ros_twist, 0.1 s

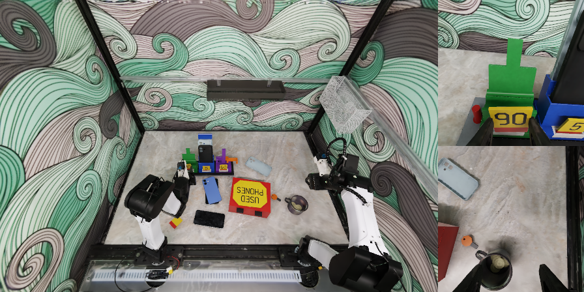R 266 -366 191, 52 3 -85, 6 -100 0, 60. L 386 221 91, 98 0 -20, 2 -100 10, 39. Camera -120 60 894, 64 0 -77, 0 -100 1

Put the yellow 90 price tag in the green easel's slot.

right_twist: {linear: {x: 0.000, y: 0.000, z: 0.000}, angular: {x: 0.00, y: 0.00, z: 0.00}}
right_gripper: {position: 0.060}
left_twist: {linear: {x: 0.032, y: 0.000, z: -0.012}, angular: {x: 0.00, y: 0.00, z: 0.00}}
left_gripper: {position: 0.036}
